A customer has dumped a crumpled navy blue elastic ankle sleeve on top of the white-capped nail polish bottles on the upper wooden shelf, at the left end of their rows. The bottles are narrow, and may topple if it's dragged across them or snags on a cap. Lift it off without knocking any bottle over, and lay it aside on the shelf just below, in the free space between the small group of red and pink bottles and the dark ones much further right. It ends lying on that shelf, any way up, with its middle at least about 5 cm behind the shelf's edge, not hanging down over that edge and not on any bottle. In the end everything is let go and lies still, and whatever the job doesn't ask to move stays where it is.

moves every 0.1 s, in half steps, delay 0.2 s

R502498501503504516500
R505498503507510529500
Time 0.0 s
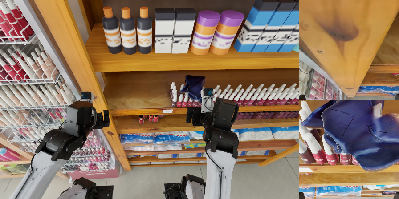C550 R552633350499554584600498503095 L439636348496554584600499506095

R506496505509514543500
R502496506513514550500
R499490511516512556500
R497488511517512558500
R495480512519512557500
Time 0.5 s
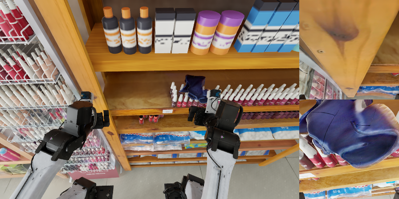C550 R555634350498553585599513495095 L439636348496554584600499506095

R495476510521510556500
R495476510520512554500
R497478511520512554500
R495478512520512554500
R499478511520512554500
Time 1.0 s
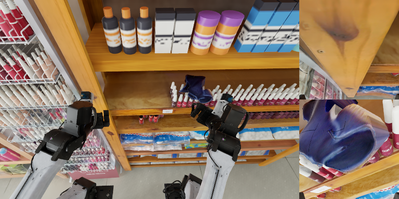C550 R557634351491544589586549484095 L439636348496554584600499506095

R499476511522514554500
R501474510522514554500
R501472510522514554500
R505470511522514554500
R503472512522514552500
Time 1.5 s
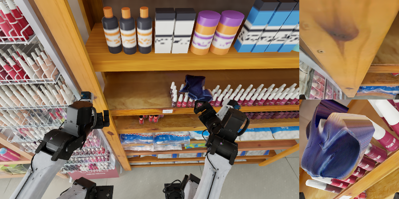C550 R557634352489535593565573480095 L439636348496554584600499506095

R503472512520514553500
R502472514520516553500
R503472516522516552500
R504476526521518548500
R503476532519516542500
